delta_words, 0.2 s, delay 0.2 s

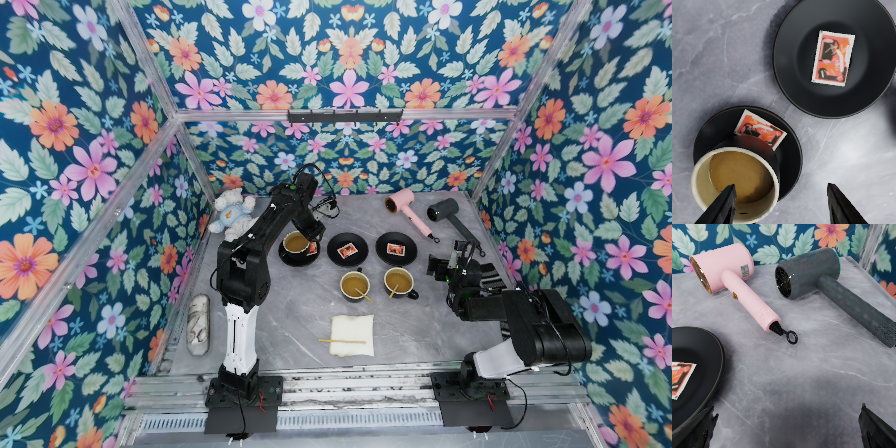R 379 796 503, 8 41 91, 99 3 -10, 96. L -73 729 560, 21 96 21, 64 3 -77, 58. Camera 876, 0 77 64, 100 0 0

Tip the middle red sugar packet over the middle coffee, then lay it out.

R right 0 L right 54 down 38 away 2 tipnear 5 cw 3 tipleft 2 open 5
